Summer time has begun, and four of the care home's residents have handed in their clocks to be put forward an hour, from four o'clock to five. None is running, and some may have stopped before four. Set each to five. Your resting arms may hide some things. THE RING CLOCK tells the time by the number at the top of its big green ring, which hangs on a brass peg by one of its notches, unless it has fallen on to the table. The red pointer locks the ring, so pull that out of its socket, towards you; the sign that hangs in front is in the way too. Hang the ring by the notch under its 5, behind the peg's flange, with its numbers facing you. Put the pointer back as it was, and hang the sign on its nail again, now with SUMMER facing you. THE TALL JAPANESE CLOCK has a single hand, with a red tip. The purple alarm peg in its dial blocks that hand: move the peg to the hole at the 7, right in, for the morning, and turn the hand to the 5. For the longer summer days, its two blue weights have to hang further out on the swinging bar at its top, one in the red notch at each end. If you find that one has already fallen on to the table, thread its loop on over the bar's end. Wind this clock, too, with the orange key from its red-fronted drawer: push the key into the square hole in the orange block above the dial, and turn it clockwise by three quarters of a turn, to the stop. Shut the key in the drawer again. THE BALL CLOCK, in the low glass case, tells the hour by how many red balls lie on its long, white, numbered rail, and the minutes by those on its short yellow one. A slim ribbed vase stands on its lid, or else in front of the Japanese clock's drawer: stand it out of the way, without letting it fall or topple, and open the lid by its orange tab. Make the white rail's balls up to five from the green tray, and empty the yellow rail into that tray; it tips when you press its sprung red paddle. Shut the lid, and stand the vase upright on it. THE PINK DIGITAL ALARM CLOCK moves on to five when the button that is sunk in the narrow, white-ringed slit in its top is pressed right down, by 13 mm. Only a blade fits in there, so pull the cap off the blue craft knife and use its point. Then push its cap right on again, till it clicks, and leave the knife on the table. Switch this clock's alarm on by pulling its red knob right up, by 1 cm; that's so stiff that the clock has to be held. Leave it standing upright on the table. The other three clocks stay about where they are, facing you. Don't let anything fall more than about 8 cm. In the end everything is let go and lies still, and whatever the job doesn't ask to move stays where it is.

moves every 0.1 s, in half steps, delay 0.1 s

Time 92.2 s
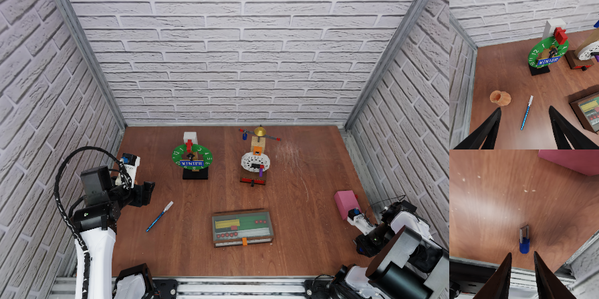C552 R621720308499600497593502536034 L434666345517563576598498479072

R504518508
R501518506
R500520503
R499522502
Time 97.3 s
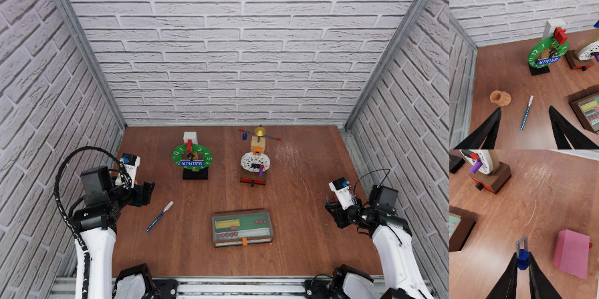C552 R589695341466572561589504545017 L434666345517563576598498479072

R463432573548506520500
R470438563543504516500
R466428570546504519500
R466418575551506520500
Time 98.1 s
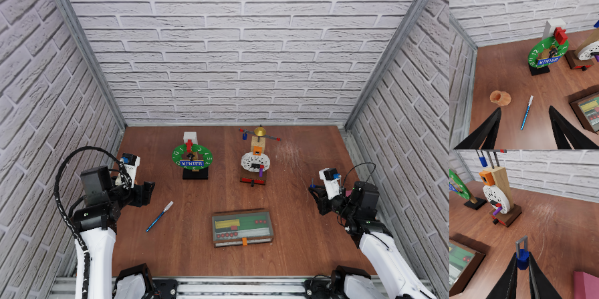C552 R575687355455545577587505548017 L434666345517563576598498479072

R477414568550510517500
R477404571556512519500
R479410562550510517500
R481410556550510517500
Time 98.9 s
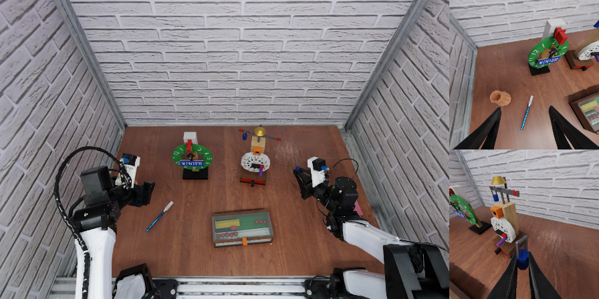C552 R564680368450518585586503550017 L434666345517563576598498479072

R501424534533510510500
R500430533527510508500
R501432534524510509500
R502432532524510509500
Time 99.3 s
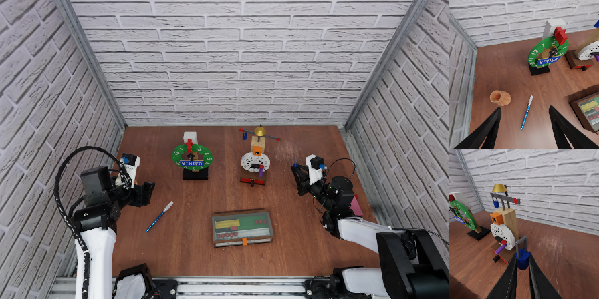C552 R562678371450514586587502550017 L434666345517563576598498479072

R504438534522510507500
R504442531522508507500
R505442527521508506500
R508442522521508506500
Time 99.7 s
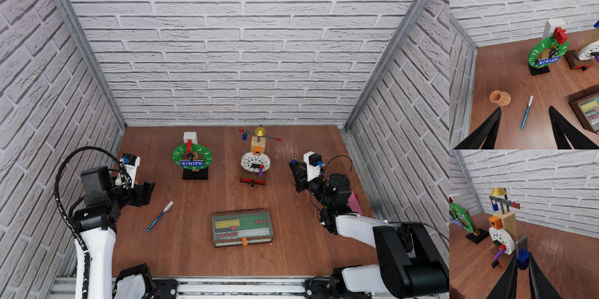C552 R561678373451512586587502549017 L434666345517563576598498479072

R509440517519508508500
R510442516519508508500
R510444516519508508500
R510444516519508508500
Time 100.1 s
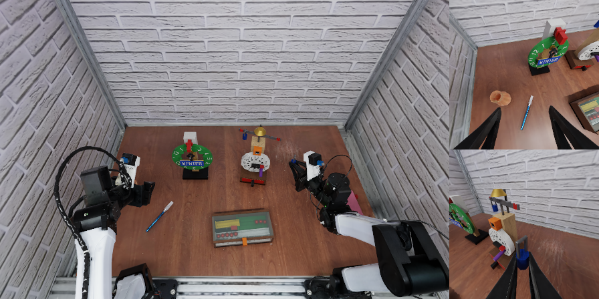C552 R561677374451511587587501549017 L434666345517563576598498479072

R507450513516506505500
R505466509512504504500
R505482504506504502500
R503494500
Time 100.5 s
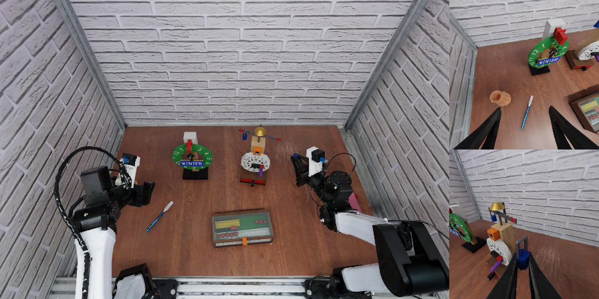C552 R562670376453503588589500547017 L434666345517563576598498479073

hold
hold
R497502498
R497502498
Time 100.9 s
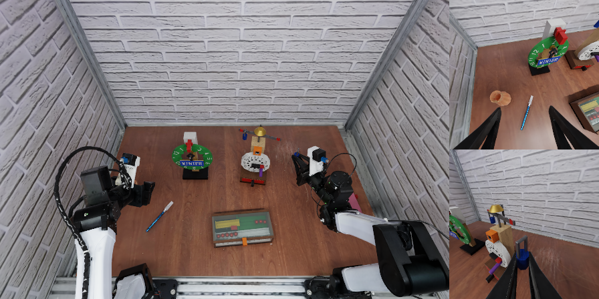C552 R562670376454503589589500546017 L434666345517563576598498479073

R498502499
R500502497
hold
hold
hold
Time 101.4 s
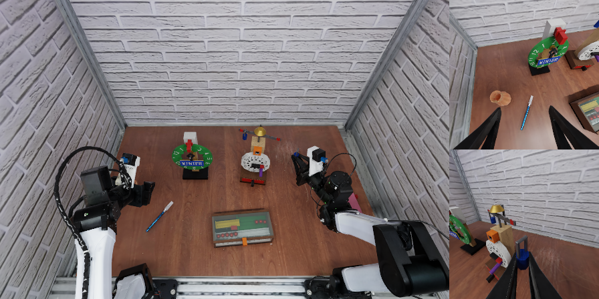C552 R562670376454502589589500546017 L434666345517563576598498479073

R501506498
R500506500
R500506500
R500506500
R500504500
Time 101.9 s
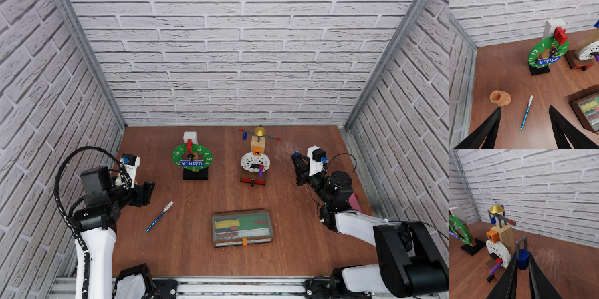C552 R562670376454503589589500546017 L434666345517563576598498479073

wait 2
R491504521
R485502539502500501500
R480500551
R484492546506500502500
R486482537509502502500
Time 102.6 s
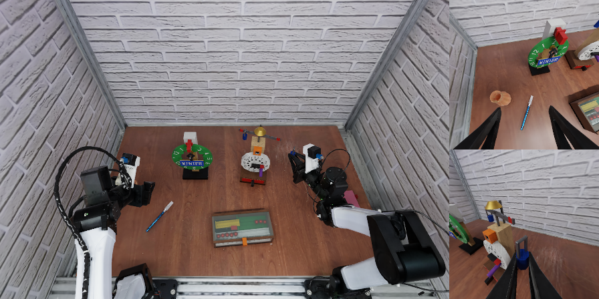C552 R560673381453506588588501547017 L434666345517563576598498479073

R488480531509502502500
R486482530509502502500
R491484524507502501500
R493486522507502501500
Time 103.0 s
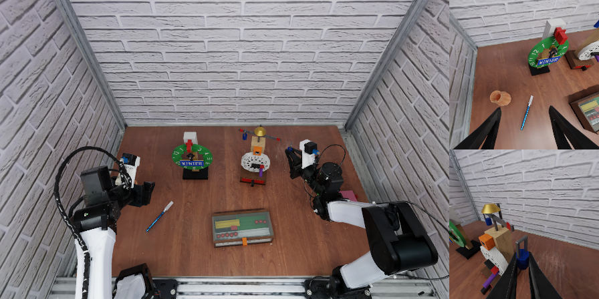C552 R558672385453504588588501547017 L434666345517563576598498479073

R491486521506502502500
R489488524506502502500
R489490524
R492488519
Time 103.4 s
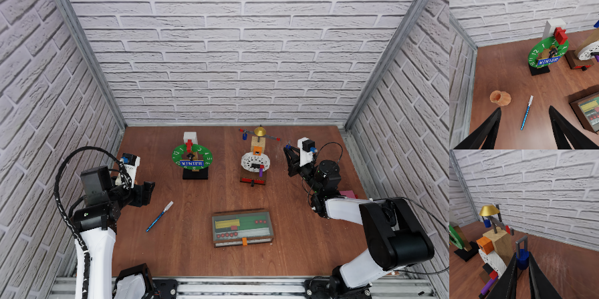C552 R556672387453504588588501547017 L434666345517563576598498479073

R496488515
R499488512
R499488512
R499488512
R499488512
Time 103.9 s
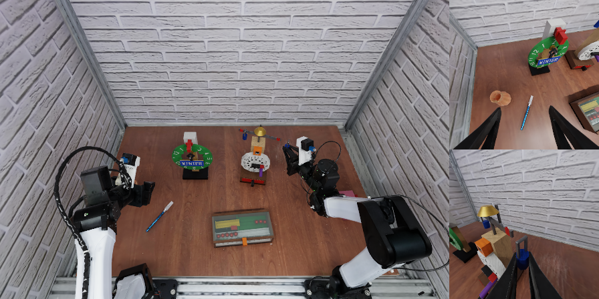C552 R556672388454504588589500546017 L434666345517563576598498479073

R498490509
R499494504
R499496502
hold
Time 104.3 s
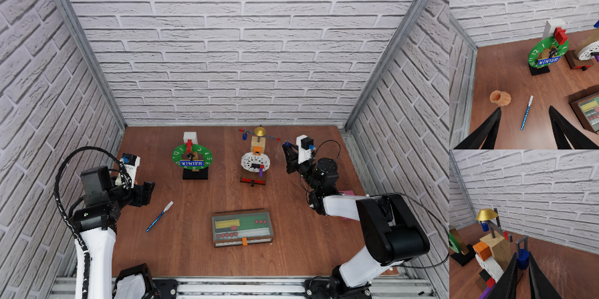C552 R556671389454502589589500546017 L434666345517563576598498479073

hold
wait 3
R494502501
R490502503
R486502504
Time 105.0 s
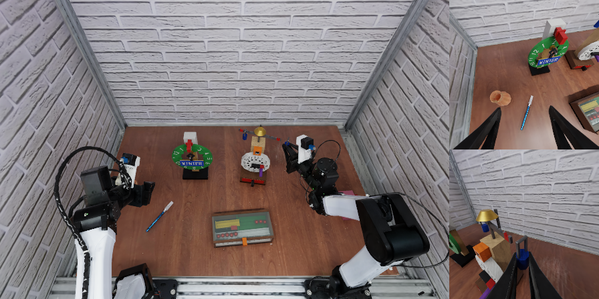C552 R555670389454501589589500546017 L434666345517563576598498479073

R486502504
R486502504
R488500506
R493500505
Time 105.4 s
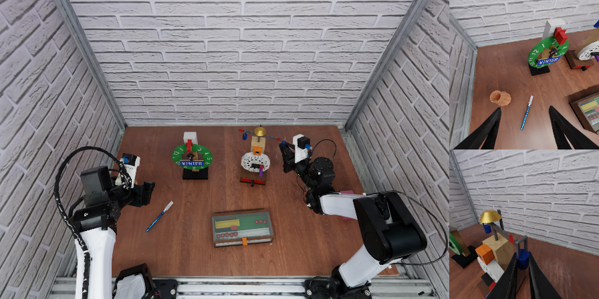C552 R552670389453501588588500547017 L434666345517563576598498479073

R498502503
R502504501
R502506501
R502506501
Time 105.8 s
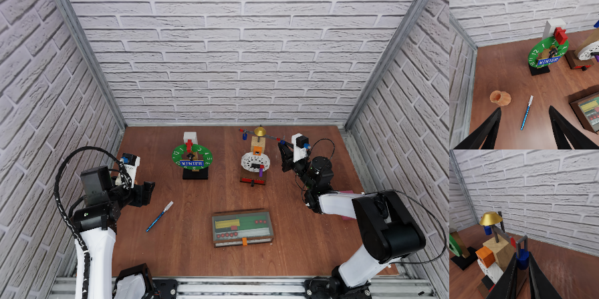C552 R552670390454501589589500546017 L434666345517563576598498479073

R502506501
R500504500
R500504500
R500504500
R500504500
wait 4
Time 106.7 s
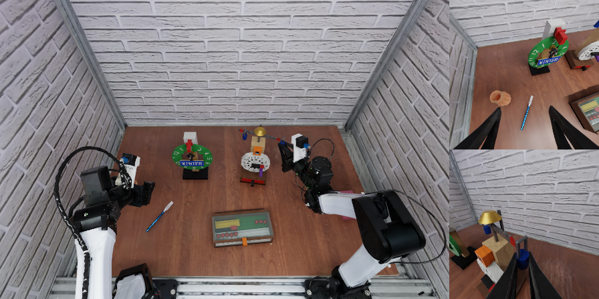C552 R552670390454502589589500546017 L434666345517563576598498479073

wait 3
R497500500
R496500502
R494500501
R493500502
R493500502
R492500504
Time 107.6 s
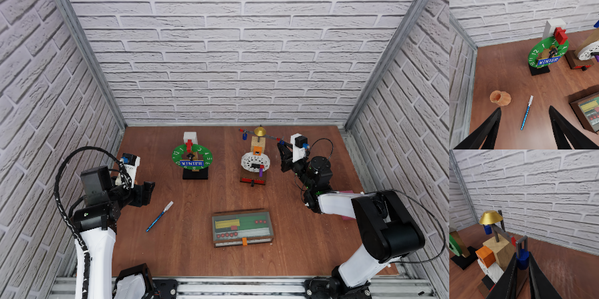C552 R551670390454501589589500546017 L434666345517563576598498479073

R492502504
R492502504
R492504504
R492502504
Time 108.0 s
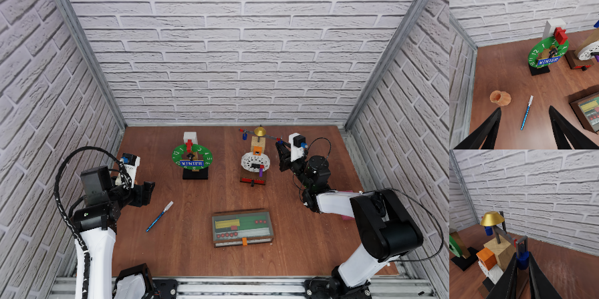C552 R549670391454501589589500546017 L434666345517563576598498479073

R492502504
R493502502
R493502502
R496502502
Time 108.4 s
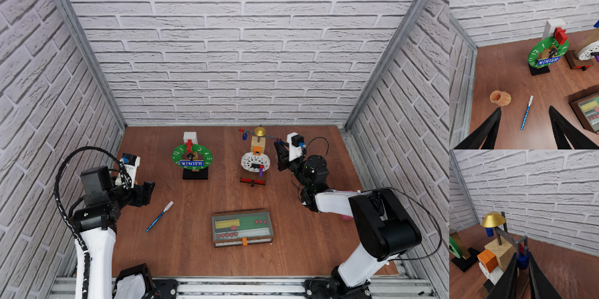C552 R548670391454501589589500546017 L434666345517563576598498479073

R498502503
hold
hold
hold
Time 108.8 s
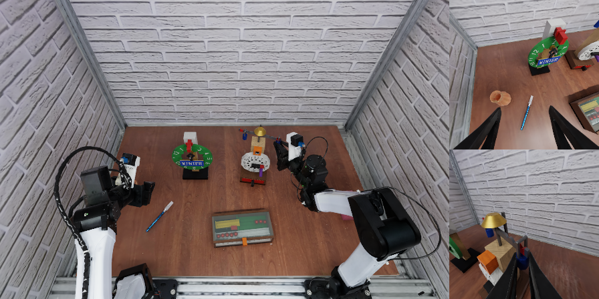C552 R548670391454501589589500546017 L434666345517563576598498479073

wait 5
R500506500
R498512499
R498516499
R500512497
